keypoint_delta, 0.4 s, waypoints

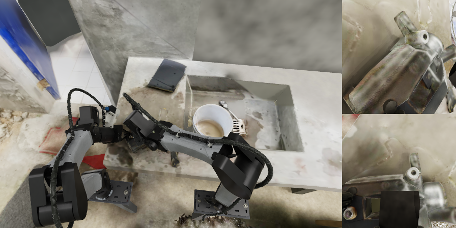R -97 756 355, -26 81 52, 90 0 44, 33. L -169 792 353, 61 71 35, 78 -61 -14, 0. Camera 870, 2 87 50, 100 -2 0

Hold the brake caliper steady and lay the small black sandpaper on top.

R494524507507500502497500497 L497513495489514495487512492
